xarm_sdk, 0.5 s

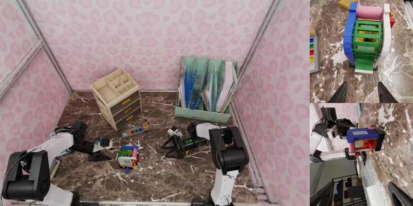R 242 -99 118, -24 95 -22, 0 -23 -97, 95. L 238 182 96, 1 -76 -65, -100 -1 -1, 50. Camera -103 -57 912, 63 2 -77, 1 -100 -1
right.set_servo_cartesian([242.0, -98.6, 117.9, -102.6, 3.3, 13.6])
right.set_gripper_position(842)
left.set_servo_cartesian([237.8, 182.4, 95.7, -179.4, -49.5, -89.7])
left.set_gripper_position(440)

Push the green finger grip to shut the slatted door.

right.set_servo_cartesian([241.8, -98.7, 118.0, -102.6, 3.4, 13.6])
right.set_gripper_position(848)
left.set_servo_cartesian([232.1, 181.6, 98.9, -180.9, -50.0, -90.1])
left.set_gripper_position(445)
